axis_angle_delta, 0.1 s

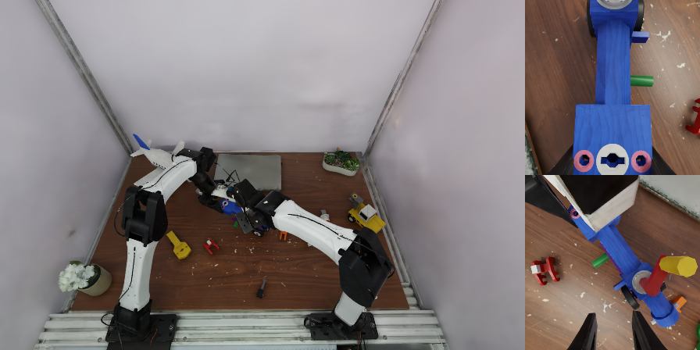R 293 -15 152, 39 24 -89, 51 -86 -1, 33. L 390 83 88, -19 -48 -86, -92 40 -2, 52. Camera -120 -53 896, 63 -1 -78, -1 -100 1

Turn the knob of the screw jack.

right position: 1.0 -0.8 0.7; rotation: 0.24 -0.86 -0.46 2.3; gripper: 3.4
left position: -0.5 0.0 -1.3; rotation: 0.51 0.41 -0.76 2.1; gripper: 3.8
